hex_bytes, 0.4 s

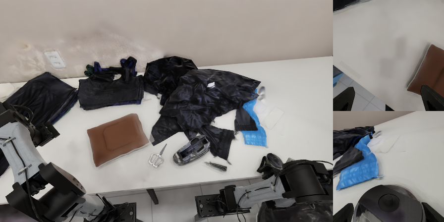R 468 808 266, 27 27 92, 91 23 -34, 91. L -494 625 291, -23 95 22, 69 0 72, 89. Camera 837, -2 82 57, 100 3 0

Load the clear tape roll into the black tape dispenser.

7F58037FE80A8047FE00F80080080080080080006D
